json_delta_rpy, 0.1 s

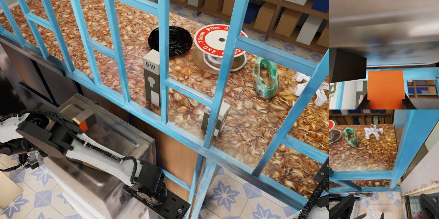R 188 -218 325, 83 -2 -55, -2 -100 0, 94. L -21 602 6, 75 -7 -66, 10 99 2, 33. Camera -231 -22 828, 52 36 -78, 57 -82 0

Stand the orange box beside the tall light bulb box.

{"left": {"position": {"x": 5.9, "y": -5.3, "z": 17.1}, "rotation": {"roll": 2.9, "pitch": 1.4, "yaw": -2.9}, "grip": 0.30}}
